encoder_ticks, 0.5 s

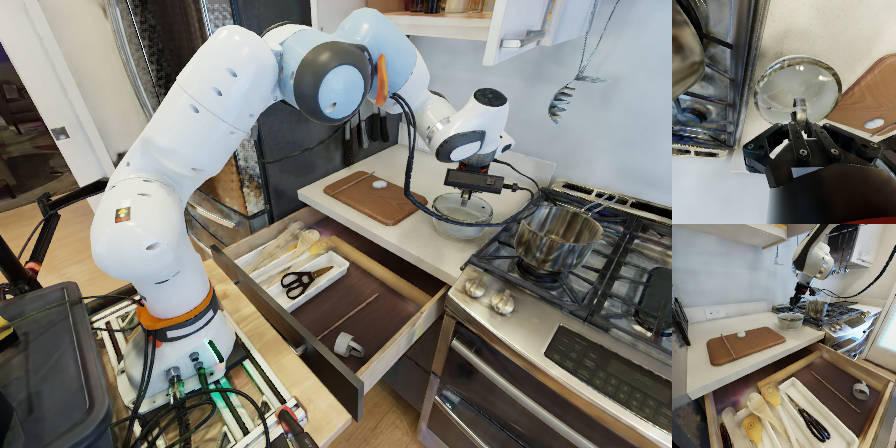R joints -20 44 11 -86 16 148 -51, 788 -119 120, 36 18 -92, -42 91 1, 17. Camera -47 -510 627, 52 62 -58, 75 -66 -3
1826,2552,2170,1072,2225,3736,1472,17

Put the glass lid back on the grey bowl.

1826,2552,2170,1067,2228,3745,1468,40
